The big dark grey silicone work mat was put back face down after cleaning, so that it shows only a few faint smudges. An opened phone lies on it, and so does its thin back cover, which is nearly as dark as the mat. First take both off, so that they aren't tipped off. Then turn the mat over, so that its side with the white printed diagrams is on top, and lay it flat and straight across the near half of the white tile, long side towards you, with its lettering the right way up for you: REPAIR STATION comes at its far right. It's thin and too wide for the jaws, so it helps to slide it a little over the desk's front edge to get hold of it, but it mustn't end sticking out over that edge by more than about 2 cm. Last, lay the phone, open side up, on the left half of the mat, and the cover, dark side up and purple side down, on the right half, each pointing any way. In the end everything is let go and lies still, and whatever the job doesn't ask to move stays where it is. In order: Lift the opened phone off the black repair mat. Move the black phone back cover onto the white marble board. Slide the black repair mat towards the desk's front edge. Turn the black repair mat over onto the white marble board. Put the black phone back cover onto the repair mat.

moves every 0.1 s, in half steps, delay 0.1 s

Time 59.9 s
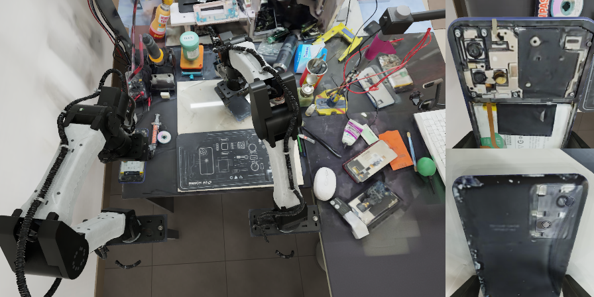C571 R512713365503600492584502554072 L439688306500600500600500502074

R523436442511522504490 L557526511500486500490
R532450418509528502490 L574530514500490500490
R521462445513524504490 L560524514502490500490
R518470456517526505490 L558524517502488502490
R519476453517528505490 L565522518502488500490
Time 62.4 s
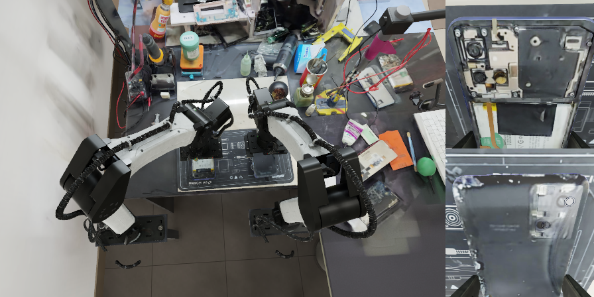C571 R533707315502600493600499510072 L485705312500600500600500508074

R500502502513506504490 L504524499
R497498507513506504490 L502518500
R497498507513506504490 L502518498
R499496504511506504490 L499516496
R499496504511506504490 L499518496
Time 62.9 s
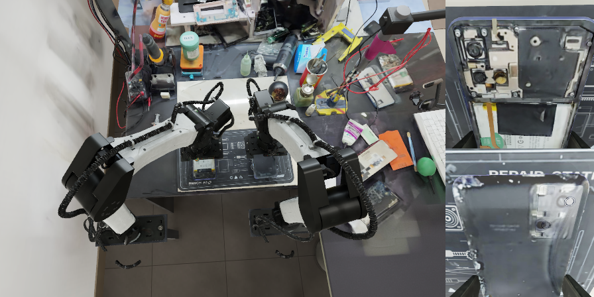C571 R533708314502600493600499509072 L486706313500600500600500508074

R498496502511506504490 L499518496
R498496502511504504490 L499516496
R496496503511504504490 L499516494
R496496503511504504490 L499516494
R498498502511504504490 L499516494
R496498503511504504490 L499516496
R496498503511504504490 L499516496
R496496503511504504490 L499514496
R498496502511504504490 L500512498
R498496502511504504490 L499512496
R498496502511504504490 L500512498
R496496503511504504490 L499512496
R496498503511504504490 L500510498
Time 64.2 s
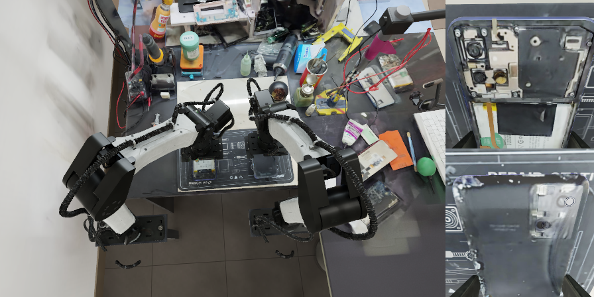C571 R533708314501600494600499509072 L486707313500600500600500508074

R496498503509504502490 L500510498
R496500503507504503490 L500510498
R498500502507504503490 L500510498
R498500502507504503490 L500510498
R498500500507504503490 L500510498
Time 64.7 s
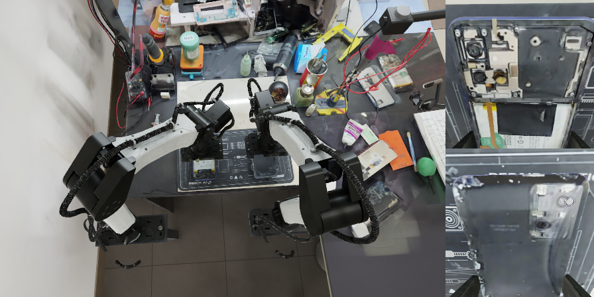C571 R533708314501600496600499508072 L486708313500600500600500508074

R498498500507504503490 L500506498
R496498503507504503490
R496498503507504503490
R496498503507504503490
R495512503507504503490 L499514496
R493528504507504503490 L501528494
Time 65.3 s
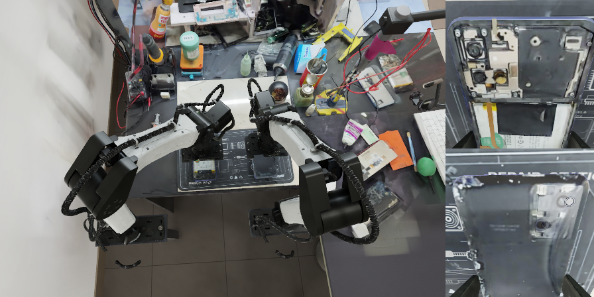C571 R533708314501600496600499508072 L486709312499600499600501508074

R493536504505504503490 L499536494
R493540504 L502536500
R493530506 L505522505
R493520504 L506508507
R493510506504502501522 L503506505502500500520
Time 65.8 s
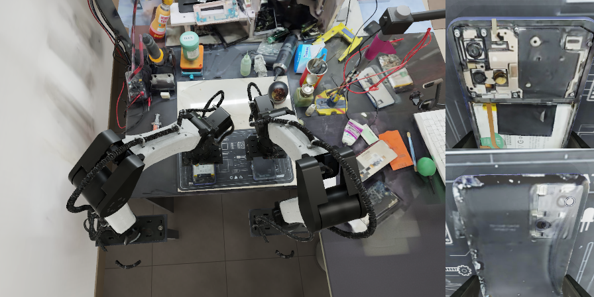C571 R533713314501600497600500507072 L485714310498600498600502508074

R494510501504502501522 L503506505502500500520
R494510499502502502516 L503506504502500500516
R495510497 L498504500
R495508497 L498504500
R495508497 L496504499
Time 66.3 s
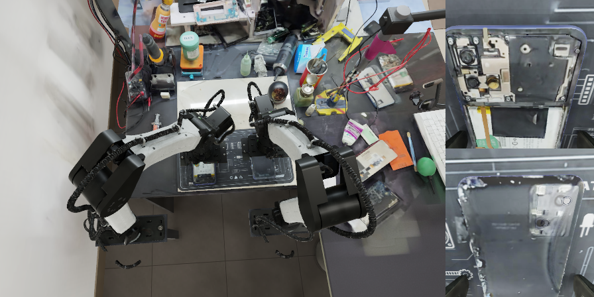C571 R533713315500600498600500507092 L486714312500600500600500508093

R499460496 L493456497
R501412496 L491408496
R524374489 L471368488
R545354481 L451340479
R569362457 L423340461
R576372440487494498500 L404350450495500505500
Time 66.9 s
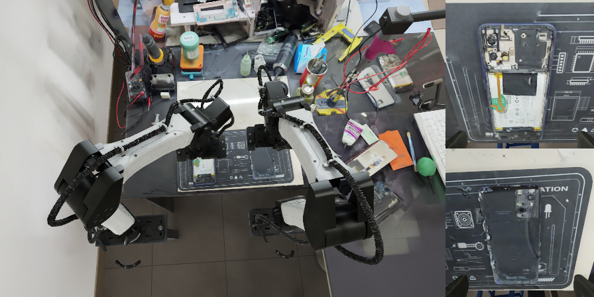C571 R537695318499600504600501503092 L485698311502600502600498509093

R550416447487490498500 L422400459491502508500
R521456455487488498500 L449442468491504508500
R501486463490488500500 L469476476491506508500
R497492476494492499500 L478484484495506505500
R497492486498494500500 L484484491496506503500
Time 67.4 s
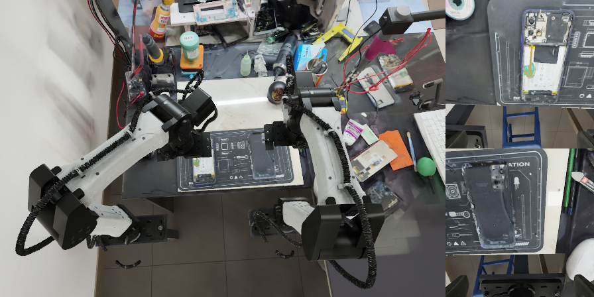C571 R546683312500600499600500503092 L476684307500600500599500510093

R496492491 L486484493
R496492493 L487484495
R494492493 L489484494
R497492495 L489484494
R497492495 L489484494
R497492495 L489484494
R494492493 L489484494
R494492493 L489484494
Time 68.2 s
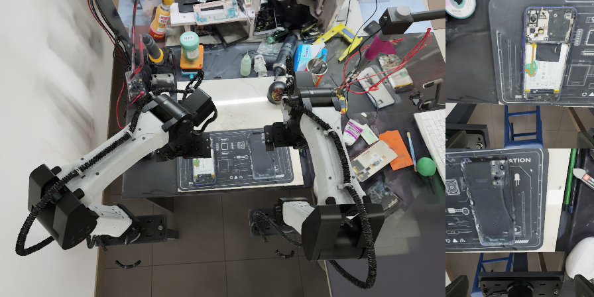C571 R546683312500600498600500504092 L476684306499600500600501509093

R497492495 L491484498
R497492496 L494484499
R497492496 L496488501
R497492496 L498490500
R497492496 L498492500
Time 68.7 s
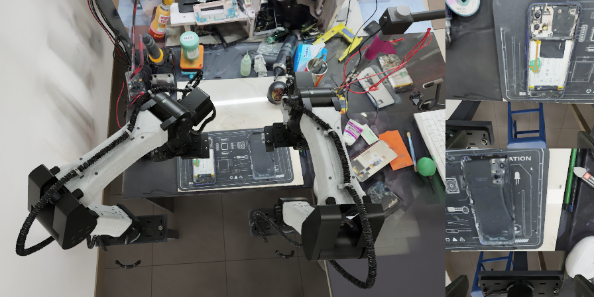C571 R546683311500600497600500505092 L475683306498600498600502508093

R497492496 L500492502
R497492496 L500492502
R498492498 L500492502
R496494499 L500492502
R496496501 L500492502
R496498503 L500492502
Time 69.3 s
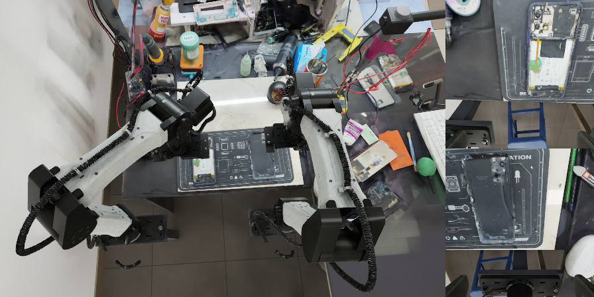C571 R546682311500600498600500505092 L474683306498600498600502508093

R496498503 L500492500
R496498503 L500496500
R496498503
R496498503
R496498503
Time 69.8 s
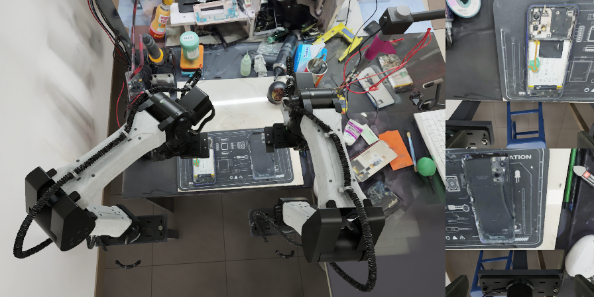C571 R546682311500600498600500505092 L474682306499600499600501508093

R498498502
hold
hold
hold
hold
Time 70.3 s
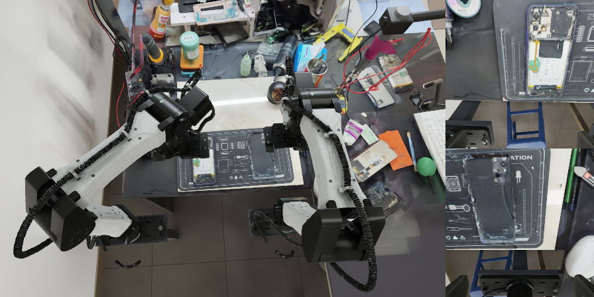C571 R545682311500600498600500506092 L474682306499600499600501508093

hold
hold
hold
hold
hold
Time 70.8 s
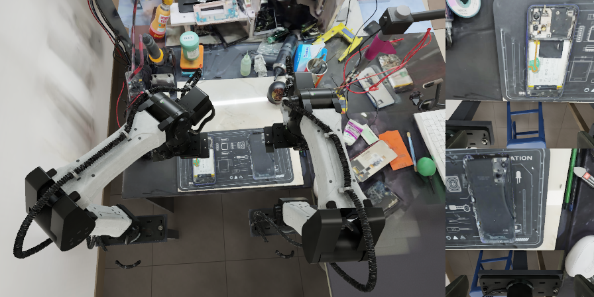C571 R545682311500600498600500506092 L474682306499600499600501508093

hold
hold
hold
hold
hold
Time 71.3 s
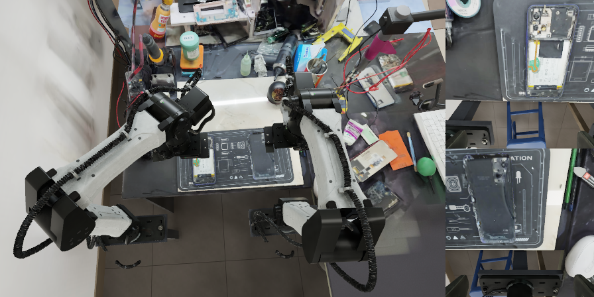C571 R545682311500600498600500506092 L474682306499600499600501508093

done
